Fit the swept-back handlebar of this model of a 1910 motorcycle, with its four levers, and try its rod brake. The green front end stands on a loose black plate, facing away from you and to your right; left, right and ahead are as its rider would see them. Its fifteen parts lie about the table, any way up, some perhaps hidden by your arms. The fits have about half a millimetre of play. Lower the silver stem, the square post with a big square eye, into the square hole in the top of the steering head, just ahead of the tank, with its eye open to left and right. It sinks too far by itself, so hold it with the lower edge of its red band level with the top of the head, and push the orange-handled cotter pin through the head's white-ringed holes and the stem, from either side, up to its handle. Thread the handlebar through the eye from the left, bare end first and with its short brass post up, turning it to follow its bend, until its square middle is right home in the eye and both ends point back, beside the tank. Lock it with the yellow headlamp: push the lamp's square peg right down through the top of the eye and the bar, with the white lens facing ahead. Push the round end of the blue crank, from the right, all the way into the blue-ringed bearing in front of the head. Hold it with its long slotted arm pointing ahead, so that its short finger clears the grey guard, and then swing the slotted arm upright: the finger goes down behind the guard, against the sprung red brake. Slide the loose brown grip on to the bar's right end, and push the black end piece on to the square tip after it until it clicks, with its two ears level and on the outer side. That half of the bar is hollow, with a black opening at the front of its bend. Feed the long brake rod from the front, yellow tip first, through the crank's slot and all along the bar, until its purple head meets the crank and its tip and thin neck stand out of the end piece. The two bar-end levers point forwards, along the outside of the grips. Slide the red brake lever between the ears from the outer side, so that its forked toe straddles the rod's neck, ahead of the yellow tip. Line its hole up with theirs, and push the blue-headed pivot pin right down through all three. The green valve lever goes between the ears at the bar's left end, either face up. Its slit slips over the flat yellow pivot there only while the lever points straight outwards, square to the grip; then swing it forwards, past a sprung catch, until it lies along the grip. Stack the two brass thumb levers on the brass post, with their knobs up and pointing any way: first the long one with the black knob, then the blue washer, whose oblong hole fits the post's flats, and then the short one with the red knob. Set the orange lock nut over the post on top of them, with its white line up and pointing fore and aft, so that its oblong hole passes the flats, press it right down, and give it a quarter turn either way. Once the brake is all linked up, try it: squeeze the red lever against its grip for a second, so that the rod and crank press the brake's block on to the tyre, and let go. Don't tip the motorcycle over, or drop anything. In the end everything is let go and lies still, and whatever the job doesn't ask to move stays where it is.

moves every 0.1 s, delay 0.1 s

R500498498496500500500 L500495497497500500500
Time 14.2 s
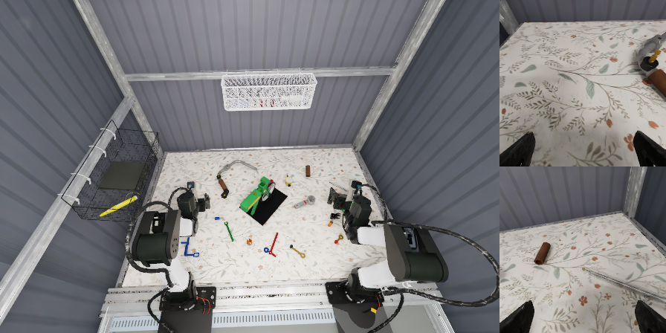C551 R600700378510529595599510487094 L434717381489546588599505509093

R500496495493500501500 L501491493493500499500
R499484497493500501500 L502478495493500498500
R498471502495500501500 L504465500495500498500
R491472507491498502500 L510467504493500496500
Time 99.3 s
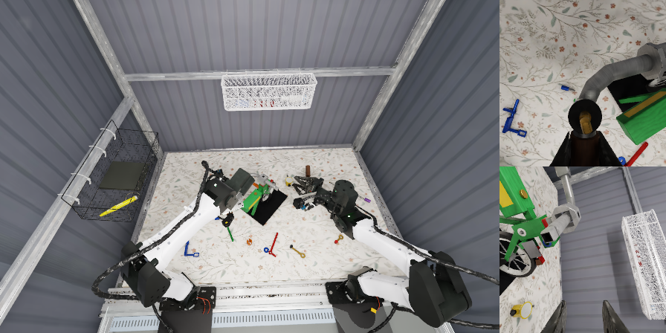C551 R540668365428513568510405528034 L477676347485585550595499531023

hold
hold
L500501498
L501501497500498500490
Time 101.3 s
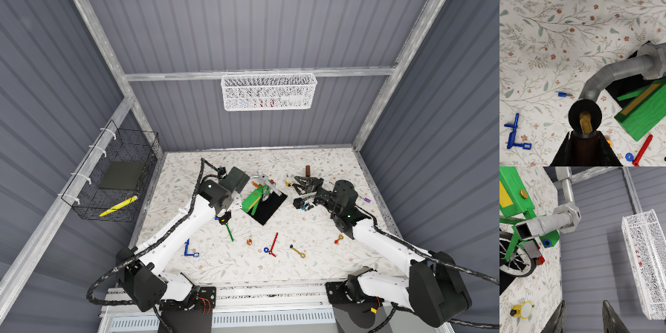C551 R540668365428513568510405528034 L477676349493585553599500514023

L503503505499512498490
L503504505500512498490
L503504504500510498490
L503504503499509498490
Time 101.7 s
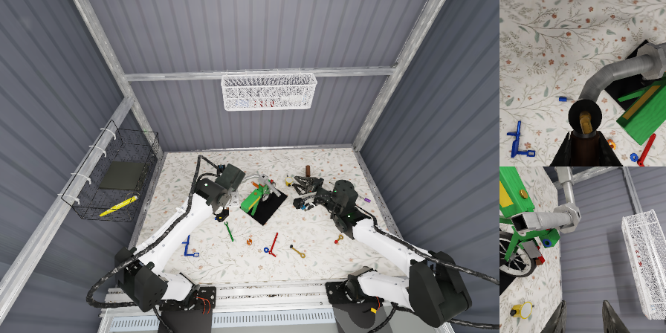C551 R540668365428513568510405528034 L476676352496585553600500508023

L503503501499507498490
L504504499499506498490
L504504499499505498490
L504504498499505498490
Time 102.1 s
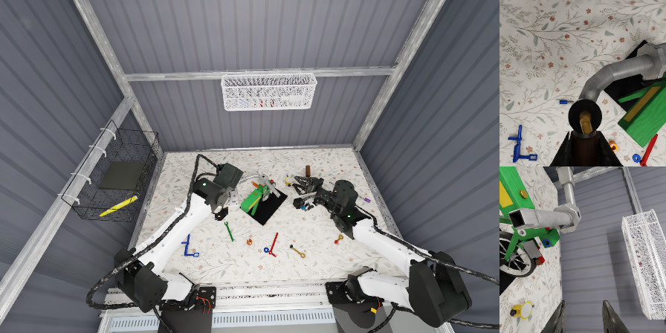C551 R540668365428513568510405528034 L476675352497584553600500506023

L504504498499505498490
L504503498499505498490
L504502498499504499490
L502502500
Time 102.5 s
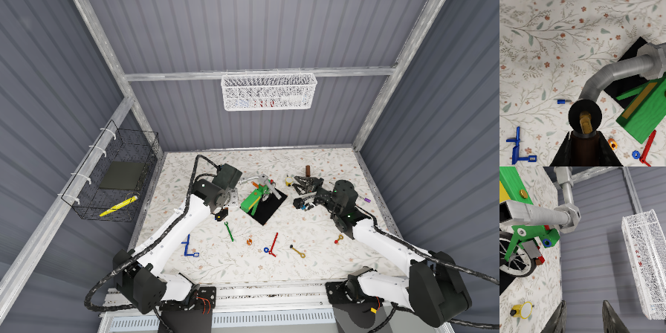C551 R540668365428513568510405528034 L476676352500585553600499502023

L501502501
L501502500
hold
hold
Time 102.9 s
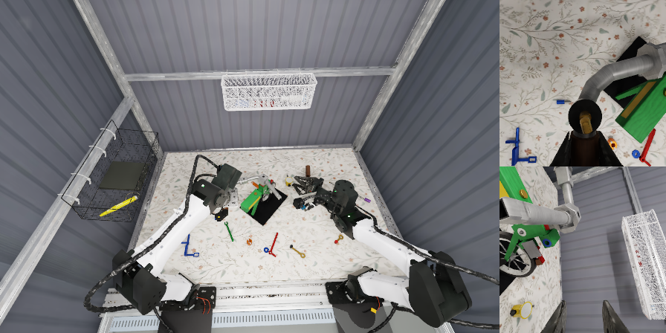C551 R540668365428513568510405528034 L476676352501585553600498501023

L501501501499502500490
L502501503499505500490
L502501505500507500490
L501501507500509501490
L501501508500509501490
L501501508500510501490
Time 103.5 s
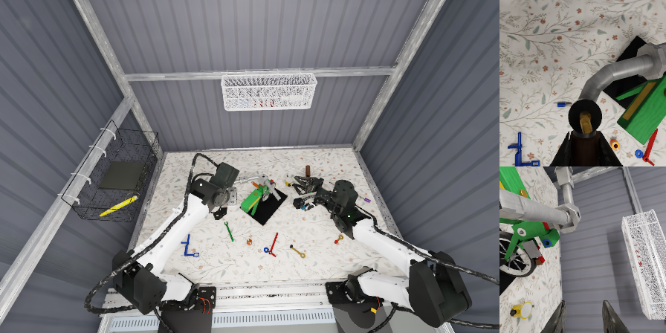C551 R540668365428513568510405528034 L475676354503584553600499495023

L502501508499510501490
L502501509499510500490
L503502509499511500490
L503502509499511501490
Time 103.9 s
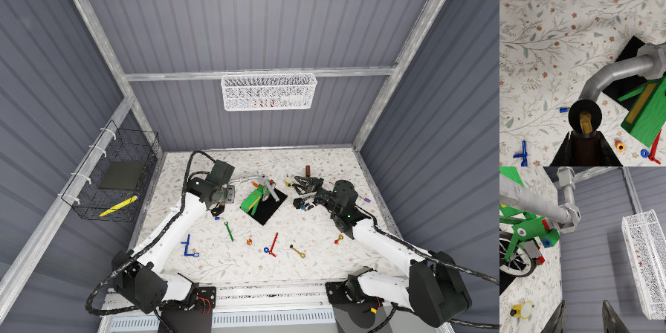C551 R540668365428513568510405528034 L474676356507584553599499488023

L503501509499511501490
L503501509499511501490
L503501509499511501490
L503500509499511501490
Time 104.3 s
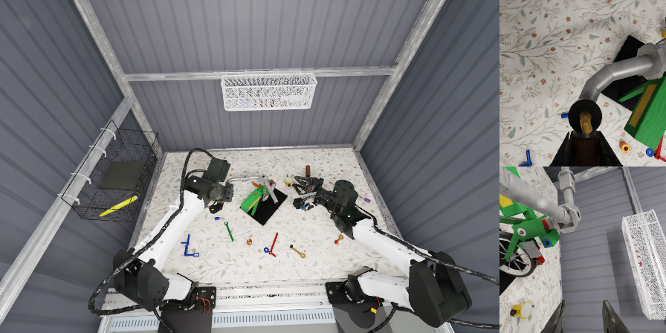C551 R540668365428513568510405528034 L474676358511584553598499480023

L504500509499511501490
L504499510499512501490
L505499510499512500490
L505499510499512500490
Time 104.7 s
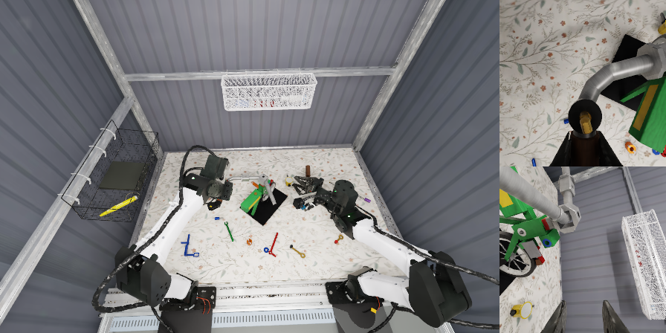C551 R540668365428513568510405528034 L473677361515584552596500471023

L506499510499512500490
L506498510499512500490
L506498510499512500490
L506498510499512499490
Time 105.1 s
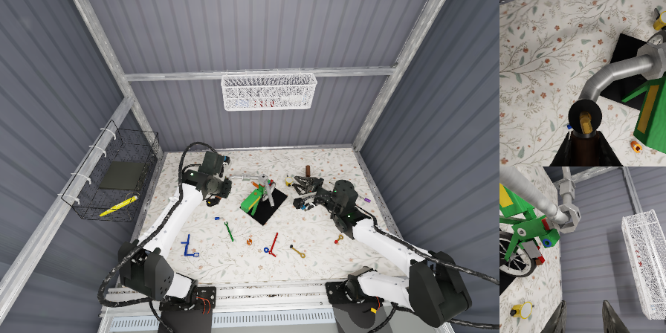C551 R540668365428513568510405528034 L473677364519584550593501463023

L507498509499512499490
L506499509499512499490
L506498509499511499490
L506498509498510499490
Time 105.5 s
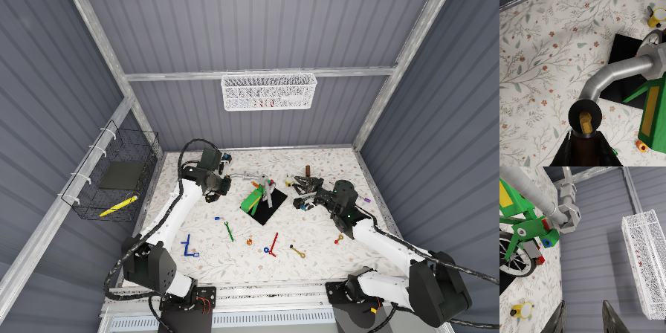C551 R540668365428513568510405528034 L473677367523584549589501455023

L505498507498508499490
L504499506498506499490
L503499505498504498490
L503499504498503498490
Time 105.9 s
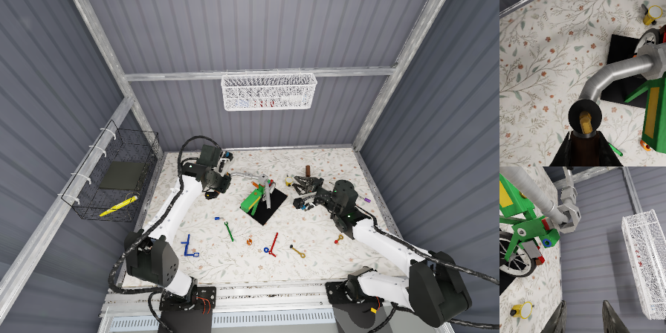C551 R540668365428513568510405528034 L473677369526584547586502449023

L503499503498502498490
L503499502
L503499502
L503499502
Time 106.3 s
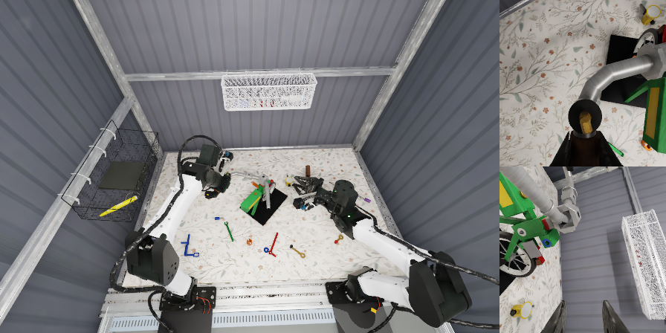C551 R540668365428513568510405528034 L473677369526584547586502448023

L503499502
L502499501
L502499501
L501498501
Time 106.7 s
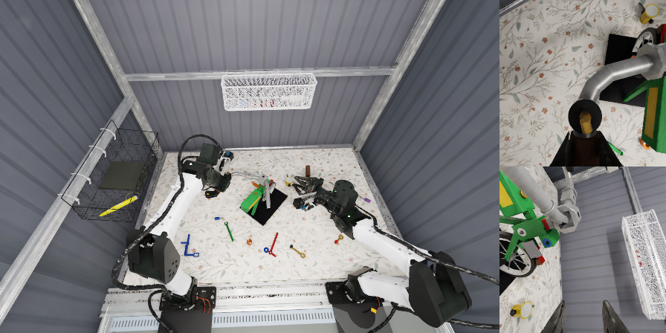C551 R540668365428513568510405528034 L474677369527585545585500448023

L501498501
hold
hold
hold
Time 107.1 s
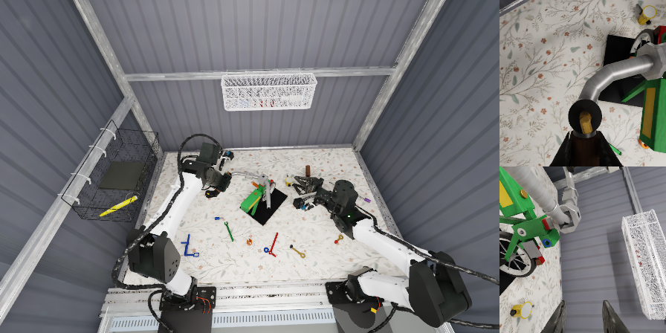C551 R540668365428513568510405528034 L474676369528585545585500447023

hold
L502500503500504500490
L503500505500509501490
L504500507500511501490
L504501507500512501490
L504501507500512501490
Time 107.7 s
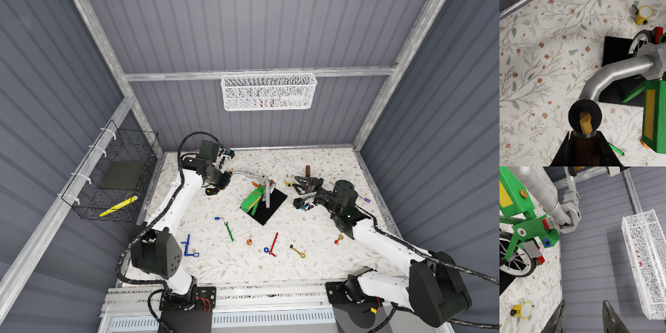C551 R540668365428513568510405528034 L475676372531585543581500441023

L505500507500513501490
L506500506500513501490
L507501505499513501490
L507502504499514500490
